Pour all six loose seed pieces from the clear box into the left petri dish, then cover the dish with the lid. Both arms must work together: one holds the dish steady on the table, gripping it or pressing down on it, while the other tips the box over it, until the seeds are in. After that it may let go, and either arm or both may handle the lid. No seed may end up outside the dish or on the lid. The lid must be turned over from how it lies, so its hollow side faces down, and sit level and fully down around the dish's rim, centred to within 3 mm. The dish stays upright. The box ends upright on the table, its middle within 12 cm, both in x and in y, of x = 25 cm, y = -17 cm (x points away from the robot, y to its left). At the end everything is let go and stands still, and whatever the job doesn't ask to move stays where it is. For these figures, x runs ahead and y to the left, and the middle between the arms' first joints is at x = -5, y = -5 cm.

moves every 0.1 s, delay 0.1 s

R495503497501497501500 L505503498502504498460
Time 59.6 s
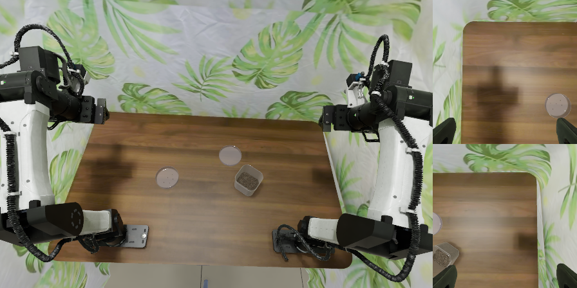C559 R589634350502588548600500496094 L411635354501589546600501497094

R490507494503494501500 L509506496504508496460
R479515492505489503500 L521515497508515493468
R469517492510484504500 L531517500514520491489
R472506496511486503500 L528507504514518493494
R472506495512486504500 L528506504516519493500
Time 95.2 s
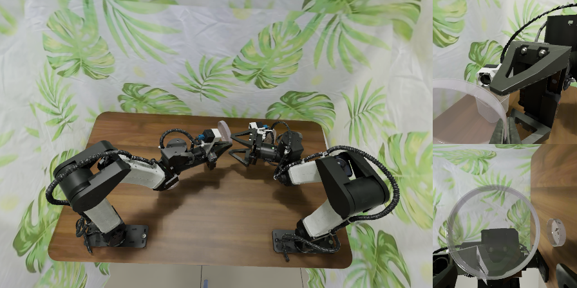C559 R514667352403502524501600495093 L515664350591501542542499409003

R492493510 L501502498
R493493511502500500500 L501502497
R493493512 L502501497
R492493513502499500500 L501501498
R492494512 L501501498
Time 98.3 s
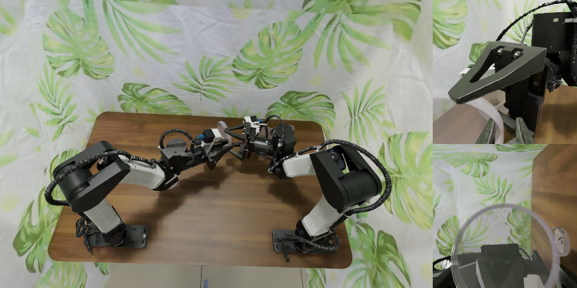C559 R509665356403502523501600496090 L515663350591500541541500409020

R500498499 L489504498
R500498499 L480503493
R501498499 L468500488498499502500
L461494486498499502500
L468496488497500502500
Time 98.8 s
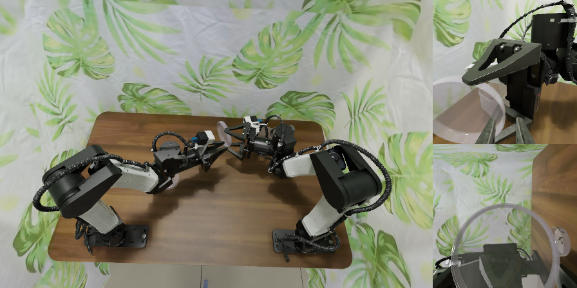C559 R509665356403502523501600496090 L507660347590498543544501410020

R499499499503499497500 L469504487492497507500
R499501498505498493500 L468514485487495512500
R498501498505498493500 L471519487486494512500
R492499496508496489500 L468521489485492514500
R486499495510495486500 L465531490481489517500
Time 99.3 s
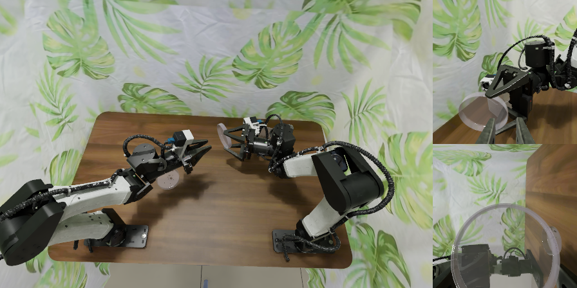C559 R509668356403508522508600499090 L495650341588497547547501412020

R485499494509496486500 L467534492481489517500
R483505493509496484500 L464531490481488517500
R482513493509497481500 L463535491479487519500
R484512495508498483500 L467531492480488517500
R479512492509498482500 L464519492482488515500
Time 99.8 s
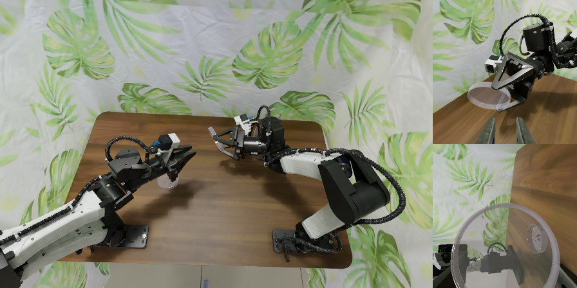C559 R500672353405527517529595512090 L482650334581514557558497418020

R474513490511498481500 L462514491482487515500
R476508492510498484500 L466514492483488514500
R475510492510498484500 L466512490484488513500
R474515494510499483500 L465513489484488514500
R474517493509499483500 L467514490484488513500
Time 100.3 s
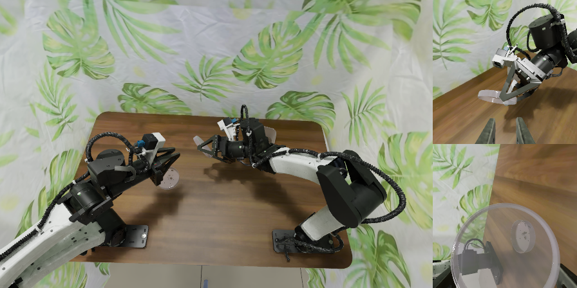C559 R490675348410541516544586525090 L472647331573526563566495425020

R471522491508499482500 L466509489485488513500
R472527491508500481500 L465508489485487513500
R474525493508500482500 L467507489486488512500
R474526493509500481500 L469506489486487512500
R474526493510500480500 L471506489485486513500
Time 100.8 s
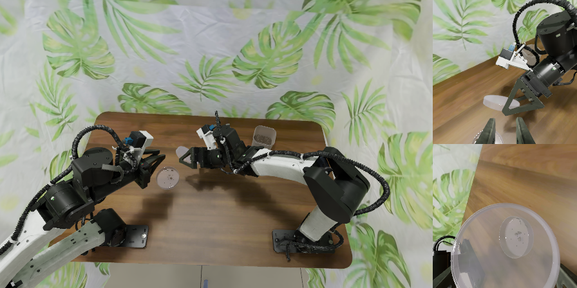C559 R477683341419556516558573537090 L462644328562539569576495435020

R479523496509500482500 L476507490486488512500
R482523496508500482500 L479509493486488512500
R487522498508500483500 L480512495486487512500
R488521498507500484500 L483510495487488512500
R491519498506500486500 L484508496490489511500
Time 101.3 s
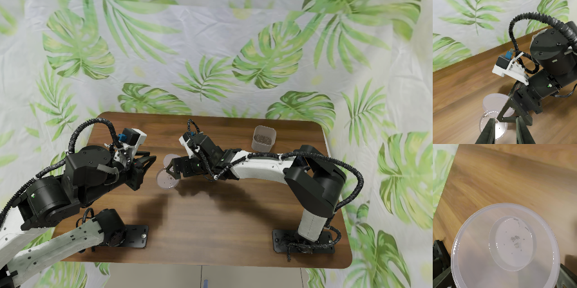C559 R467690338430569520568556546090 L458641325552551569582495442020

R494518499505500487500 L484508498491488510500
R496516501505501488500 L485509499492489510500
R496514501505500489500 L487507499493490509500
R496512500504500489500 L488507499493491509500
R497512500504500490500 L489506499494492508500
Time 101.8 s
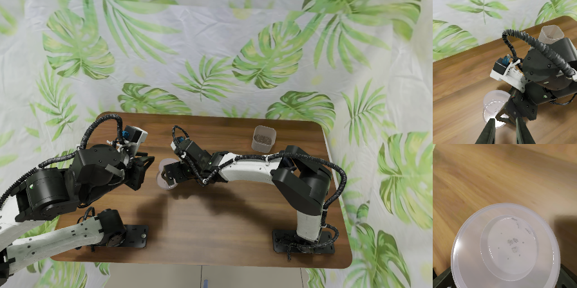C559 R464694337438575523573545551090 L457641324544558569586496449020

R497512500503500490500 L489505499494492508500
R498513500503500490500 L489505499495492508500
R499511501502500492500 L489505499495493508500
R501509501501501494500 L489506499496494507500
R502507501501501495500 L488506499497495507500
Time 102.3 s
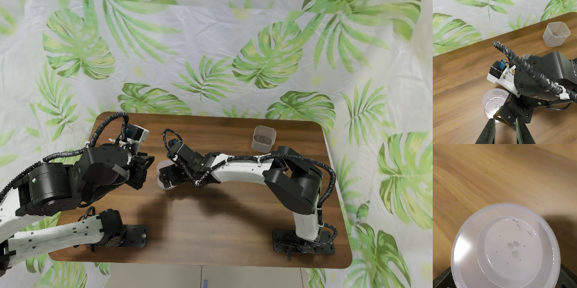C559 R462696336443578525576539553090 L457641324539561569588496453020

R502505501500501496500 L489506499497496507500
R501505501500501496500 L490505499498497507500
R501505501500501497500 L492505499498498506500
R501504500 L494505499498499504500
R501503499 L496503499
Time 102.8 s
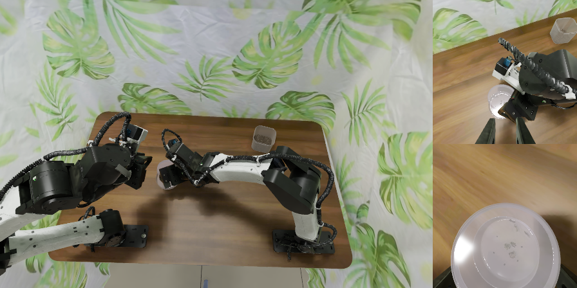C559 R463697337445579526577537553090 L454642324534564569590500456020

R501502500 L498501500
hold
hold
hold
hold
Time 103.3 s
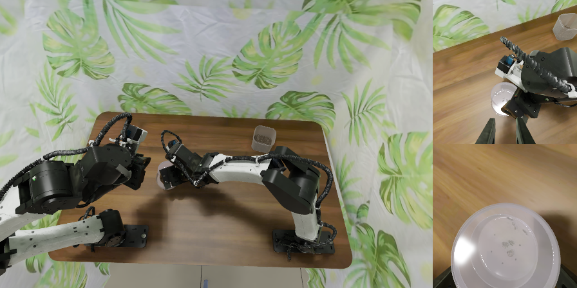C559 R463698336446580526577536552090 L454642324533565569590500456020

hold
L502500499
L502500499
R498501499 L502500499
R497503498 L502500499
R497507498
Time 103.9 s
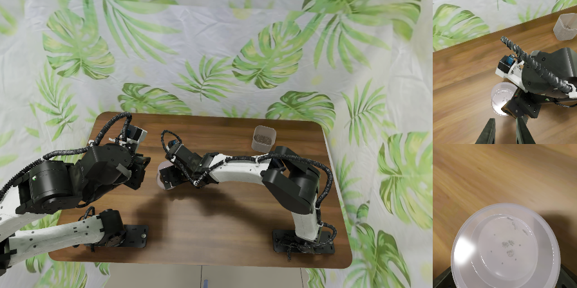C559 R463698336446580526577535552090 L454642324533565568590500456020

R497508499
R497508499
R496504499
R497502499
R497501499
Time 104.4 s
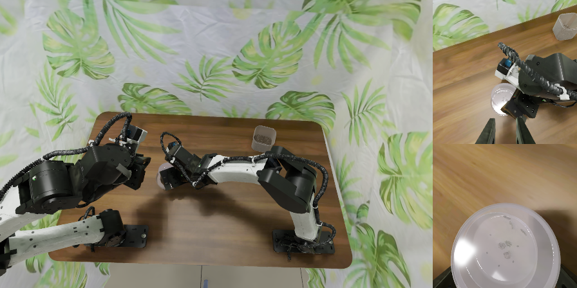C559 R463701336447581525578535552090 L454642324533565568590500456020

R498501499
R498501498
R498501499
R499502498
R501503499
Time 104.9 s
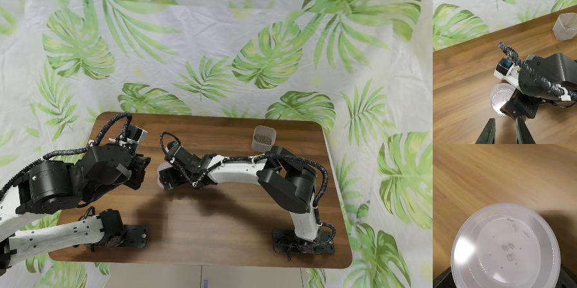C559 R462700336445579526577536553090 L454642324533565568590500456020

R502504499
R503504499
R503503499
R502502499
hold
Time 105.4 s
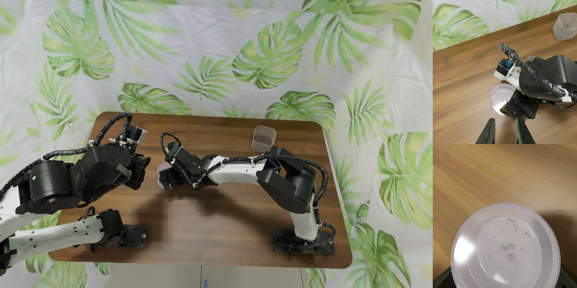C559 R462701336445580526577536553090 L454642324533565568590500456020

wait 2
R498500498
R497500495
R495500494
R494500494
R496501496504494498500
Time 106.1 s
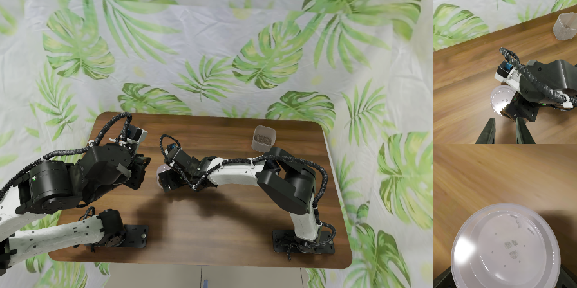C559 R461701334446580526577536553090 L454642324533565568590500456020

R497502498509488496500
R497502499513482494500
R498503499516479493500
R498504499517477493500
R499504499517476493500
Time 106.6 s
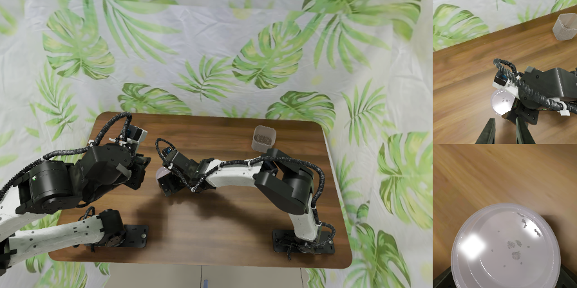C559 R461703333446580526569524569090 L454642324533565568590500456020

R500505499518475493500
R500507499518475492500
R499505500513481494500
R499502500508488497500
R499500500505493499500
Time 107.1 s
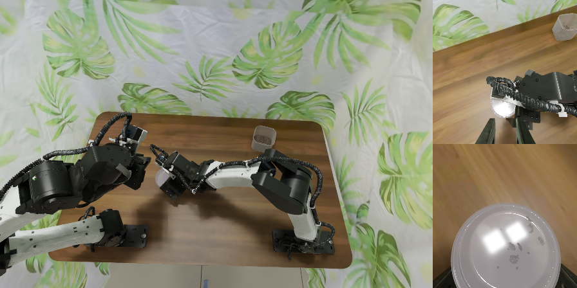C559 R461705333446580526552507585090 L454642324534565568590500456020

R498499500503495500500
R499498500502497500500
R498498500502497500500
R499498500
R499498500
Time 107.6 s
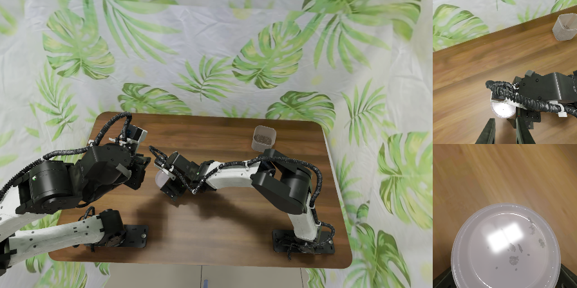C559 R461705333446580526549504587090 L454642324534565568590500456020

hold
hold
R499499500499500500514
hold
hold
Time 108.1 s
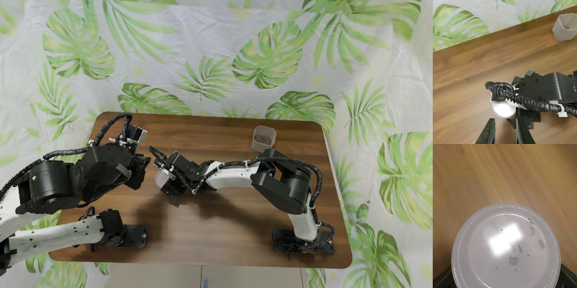C559 R461705333446580526548504588093 L454642324534565568590500456020

hold
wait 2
R507493497499500498500
R514486494499499496500
R523474490500498495500
R529459487501497496500
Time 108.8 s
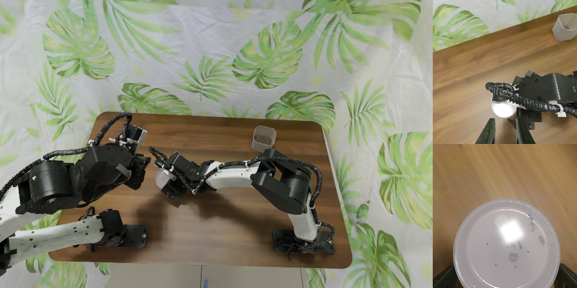C559 R463706332449582525548503588093 L454642324534565568590500456020

R533447485502496498500
R536448483502496499500
R540458481502497498500
R544467480501497498500
R534481484501498497500
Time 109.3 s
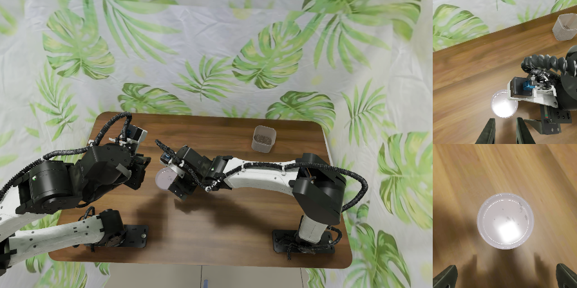C559 R473686328446580526545501589093 L454642324534565568590500456020

R522490488500498497500
R512497493500498497500
R510501493500498497500
R509500494
R509499494
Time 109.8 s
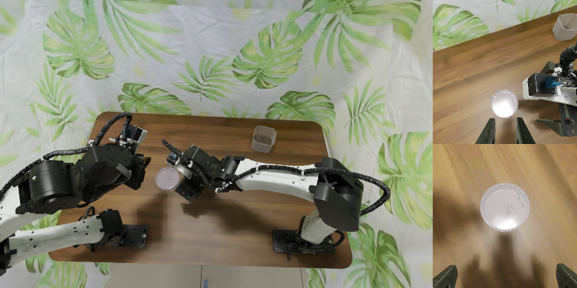C559 R477684326447581526544500590093 L454642324534565568590500456020

R507498495
R505495497
R502495499
hold
hold
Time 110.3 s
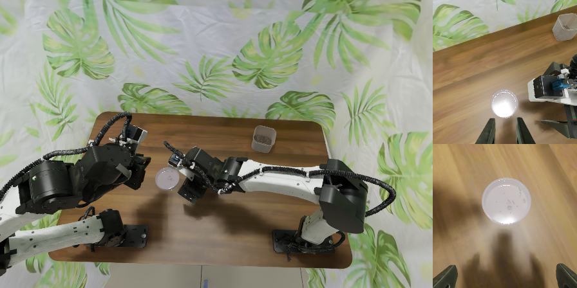C559 R479683324447581525543500590093 L454642324534565568590500456020

hold
hold
hold
hold
hold
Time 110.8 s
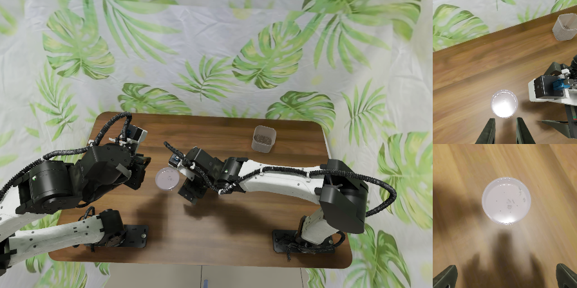C559 R479683324447581525543500590093 L454642324534565568590500456020

hold
hold
hold
hold
hold
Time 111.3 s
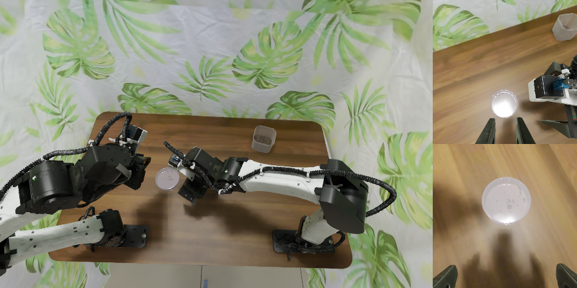C559 R479683324447581525543500590093 L454642324534565568590500456020

hold
hold
hold
hold
hold
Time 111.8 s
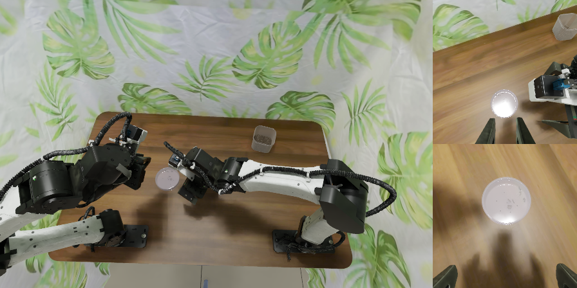C559 R479683324447581525543500590093 L454642324534565568590500456020

done
